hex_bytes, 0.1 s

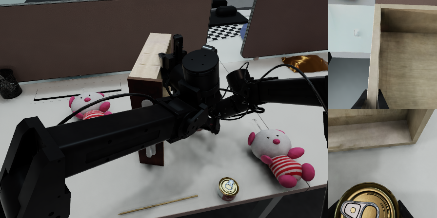R 112 530 504, -71 67 19, 28 2 96, 53. L -7 282 483, -47 1 88, 1 100 -1, 9. Camera 598, 0 69 73, 100 0 0

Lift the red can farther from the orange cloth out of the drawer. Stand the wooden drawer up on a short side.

8167FD823807804806DC4801815800800800800FFF
